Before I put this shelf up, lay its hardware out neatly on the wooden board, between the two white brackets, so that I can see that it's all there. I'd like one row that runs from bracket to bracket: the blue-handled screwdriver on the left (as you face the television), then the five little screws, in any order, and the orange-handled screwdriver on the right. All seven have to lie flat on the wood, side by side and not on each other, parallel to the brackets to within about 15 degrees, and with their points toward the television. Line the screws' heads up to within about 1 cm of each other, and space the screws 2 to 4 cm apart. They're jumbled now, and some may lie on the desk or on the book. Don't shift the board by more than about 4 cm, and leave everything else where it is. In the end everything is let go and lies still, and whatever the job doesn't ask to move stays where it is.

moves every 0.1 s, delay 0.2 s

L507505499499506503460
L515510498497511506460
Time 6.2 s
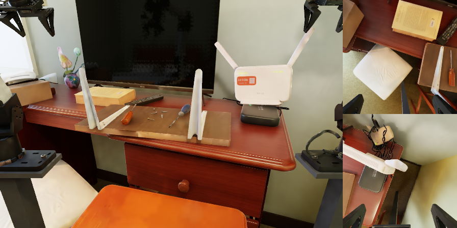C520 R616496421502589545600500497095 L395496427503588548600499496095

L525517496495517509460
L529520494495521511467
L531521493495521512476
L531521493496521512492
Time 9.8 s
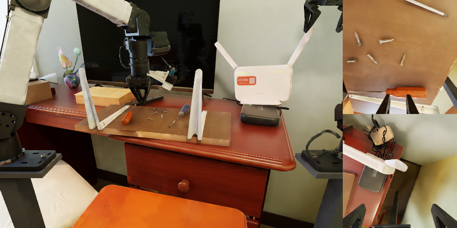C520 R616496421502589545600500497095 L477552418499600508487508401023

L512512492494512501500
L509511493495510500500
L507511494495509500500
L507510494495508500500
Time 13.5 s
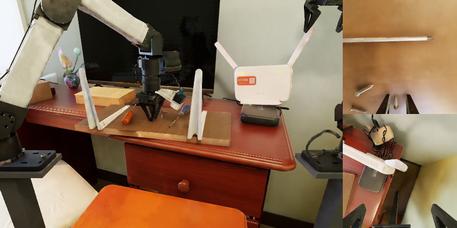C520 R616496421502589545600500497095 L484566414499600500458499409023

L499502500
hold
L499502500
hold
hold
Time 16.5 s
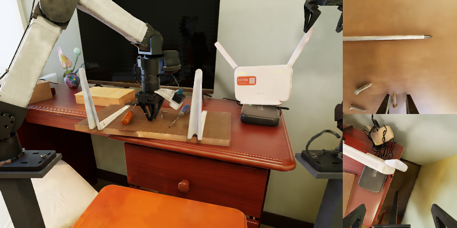C520 R616496421502589545600500497095 L484565414499600500458499409023

L497497502
L498497501
L499499501
L500500502
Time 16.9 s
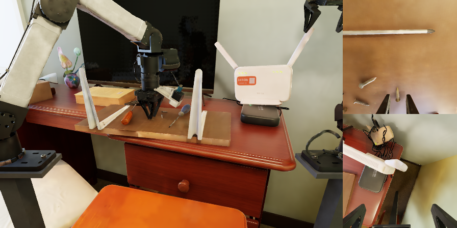C520 R616496421502589545600500497095 L483564415499600499458499409023

L500502502
L500504502
L500504502
L500502503
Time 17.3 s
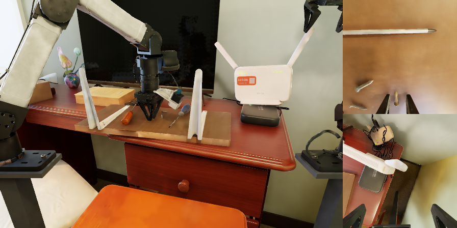C520 R616496421502589545600500497095 L483565415499600500458499409023

L500501502
L500501502
L500501502
L500501502
L500501502
L500501502
L500500502
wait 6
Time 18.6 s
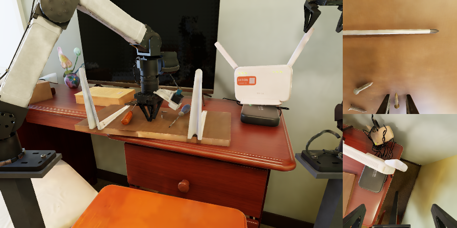C520 R616496421502589545600500497095 L483566415500600500458499409023

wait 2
L499503500
L499506500
L499507500
L499508500
L499508500500500500478
L499508500500500500477
L498508498500500501492
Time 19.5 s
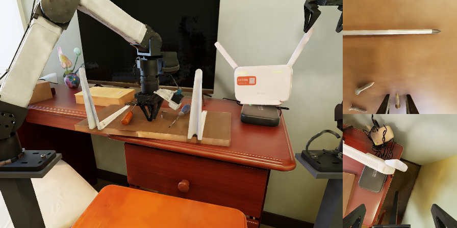C520 R616496421502589545600500497095 L483566416500600500458500409016

L498508499
L498508499
L498508499
L498490499
L498471499
L506464497500493501499
L513460495500486500499
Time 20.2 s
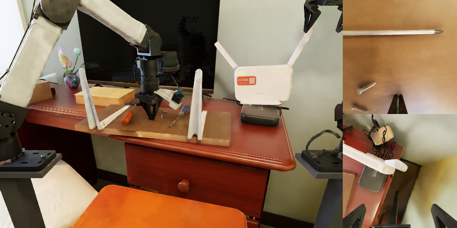C520 R616496421502589545600500497095 L484566416500600500458500409002

L523468489499480501499
L525478484498477503499
L519487482497482504499
L506491484497466503499
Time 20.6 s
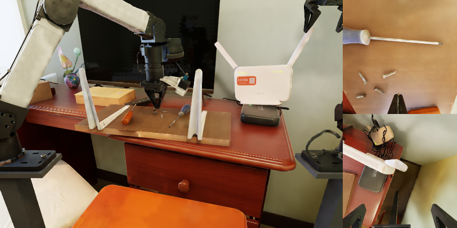C520 R616496421502589545600500497095 L490556419503600502469503405002

L495491489498449503499
L494490493499434501499
L496490494499427501499
L497490495500424500499
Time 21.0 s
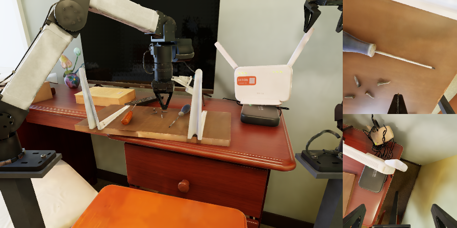C520 R616496421502589545600500497095 L495556415500600500501500400002

L497490495500422500499
L497490495500421500499
L497490495500421500499
L497499495500442500499
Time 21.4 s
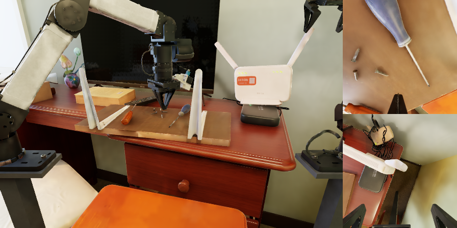C520 R616496421502589545600500497095 L494556415500600500566500424002

L497506495500463500499
L497511495500481500499
L499510496501490499499
L501508498501494498499
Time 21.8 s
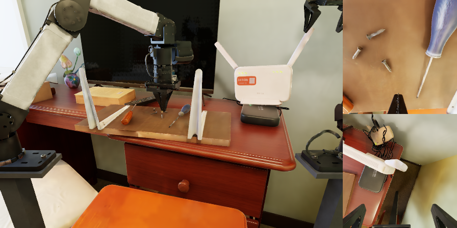C520 R616496421502589545600500497095 L494558414499600499595501468002

L502506498501496499499
L502504498
L501505498
L500505497
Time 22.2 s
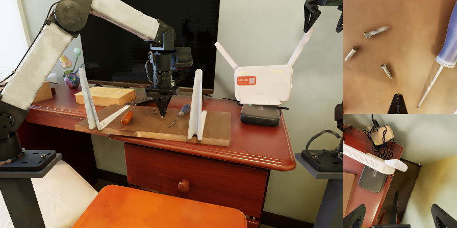C520 R616496421502589545600500497095 L494562414500600499596500473002

L499506496
L499503496
L499500496
L499497497
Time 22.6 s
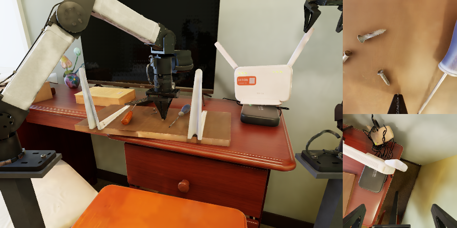C520 R616496421502589545600500497095 L494565414500600499597500474002

L499497496
L498497496
L499496496
L499495498
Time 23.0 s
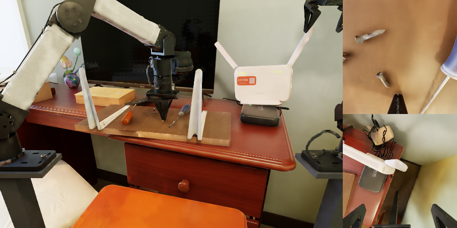C520 R616496421502589545600500497095 L494566414500600499597500474002

L499495499
L498495499
L498496499
L499496499
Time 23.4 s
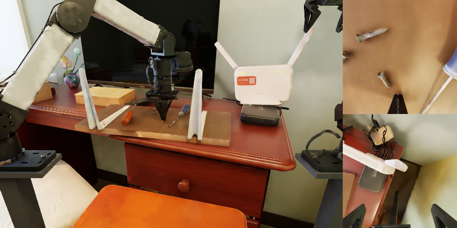C520 R616496421502589545600500497095 L494566414500600499597500476003

L500496500
L500496501
L500496501
L500496501501501499514
L500496501501501499514
L500497501501501499510
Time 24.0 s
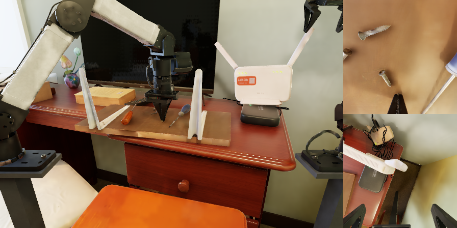C520 R616496421502589545600500497095 L493566414499600499597500476003

L501499501
hold
hold
L501484501
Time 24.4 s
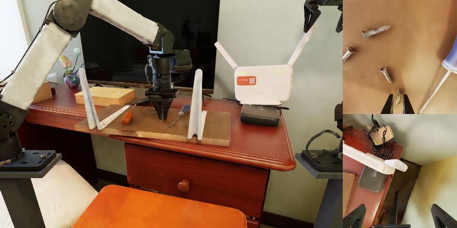C520 R616496421502589545600500497095 L493565414500600500597500476015

L501465501
L504456504503502499500
L506454506505503497500
L512463513508505497539
L519473519509506498539
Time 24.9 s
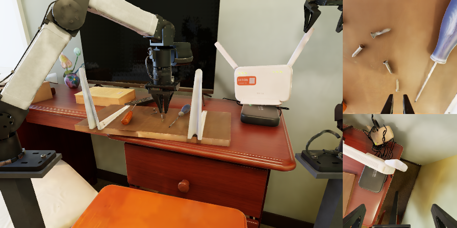C520 R616496421502589545600500497095 L494557415501600501597499475015

L521482519509506498521
L525494523508506500500
L525507524507506502500
L528511527507506502500
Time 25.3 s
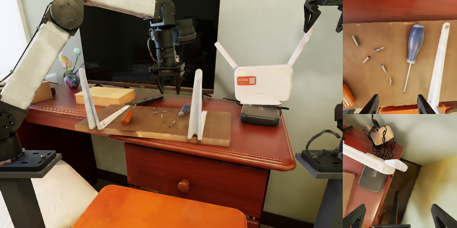C520 R616496421502589545600500497095 L501543421510599513595494471053

L527520527509507501500
L526527526510507501500
L524530523510506501500
L522535519509506499500
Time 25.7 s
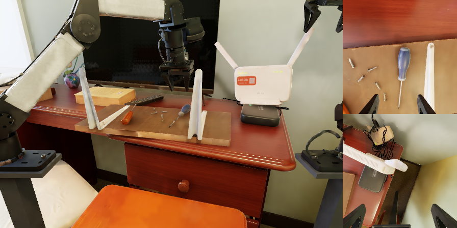C520 R616496421502589545600500497095 L509544429511597520594496466053

L517534514508505498500
L513533510507504498500
L513523509507503496500
L515509509507502494500
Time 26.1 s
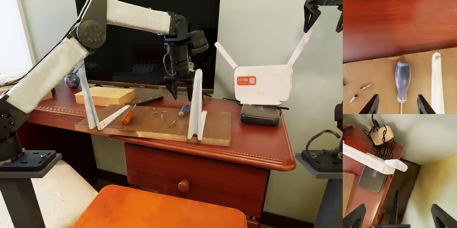C520 R616496421502589545600500497095 L511555432509596525592501461053

L515503508506502494500
L513499508505501494500
L511500507504501495500
L509502505504501496500
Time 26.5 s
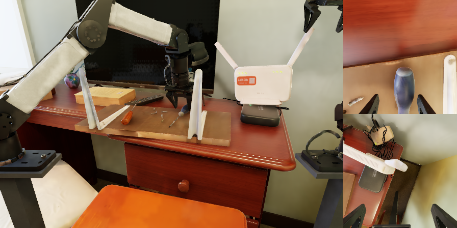C520 R616496421502589545600500497095 L512562433509596527591502459053

L509503504503501496500
L508503504503501496500
L509500504503501496500
L509498504503501496500
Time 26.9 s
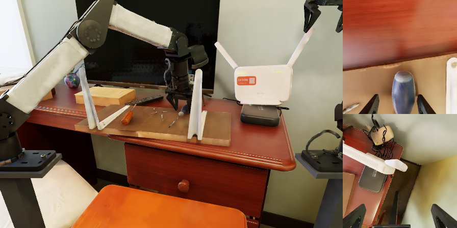C520 R616496421502589545600500497095 L512565433510595528591502459053

L509495504503500497500
L508495503502500497500
L507495503502500497500
L508495504502500497500
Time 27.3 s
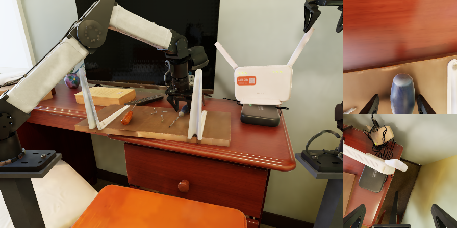C520 R616496421502589545600500497095 L512565433511595528591502459053

L507495503502500497500
L506496503502500498500
L505496502
L503497502
L502498502
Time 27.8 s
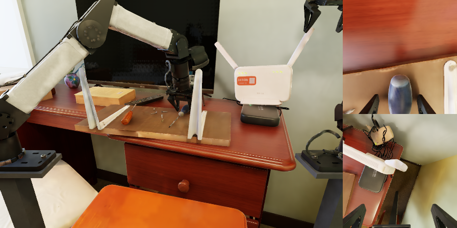C520 R616496421502589545600500497095 L513565434512595530591501459053

hold
hold
L498502500
L498503499
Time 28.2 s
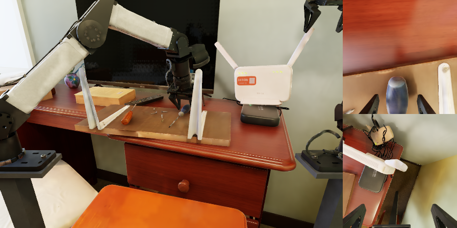C520 R616496421502589545600500497095 L515564434514594531591500459053

L498503499
L498503499
L498503499
L498503499
L498503499
L498503499499500500460
L499503499499500500460
L498503499499500500465
L499503499499500500474
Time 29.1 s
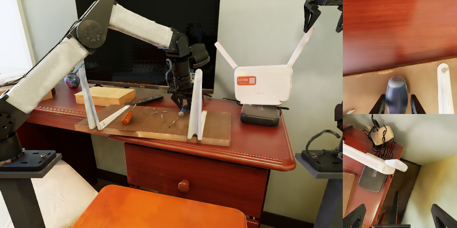C520 R616496421502589545600500497095 L515563434514594531591500459031

L499502499499500500474
L499502498499501500474
L499484498
L499466498
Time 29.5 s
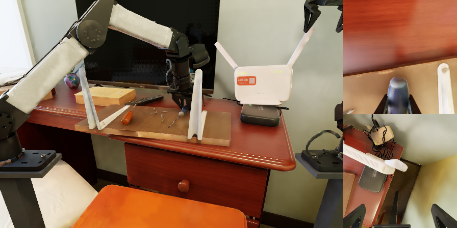C520 R616496421502589545600500497095 L515564434514594531591500459027

L501454499
L503445500
L501462499503520506490
L496483496505539515490
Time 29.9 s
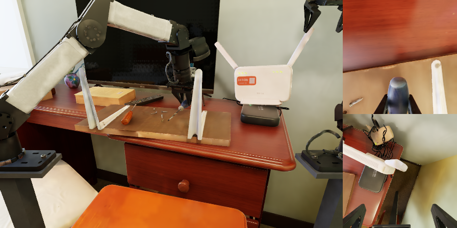C520 R616496421502589545600500497095 L515556435514594531591500459027

L494499495507555522490
L496501497508563524490
L498500499509567524490
L500499500510569524490
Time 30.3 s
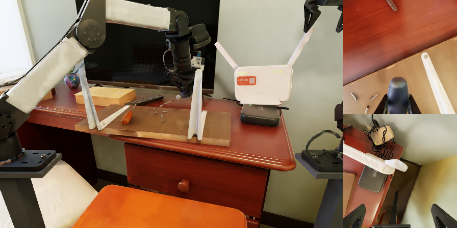C520 R616496421502589545600500497095 L515549434515594531572511432027

L502499501510570523490
L503498502511571523490
L504498503511572523490
L504499502511572523490
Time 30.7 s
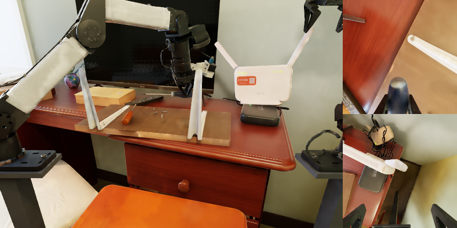C520 R616496421502589545600500497095 L514549433513595530512528405027

L497499497505556517490
L491500491498541512490
L482500482491530508490
L475496474487525506490
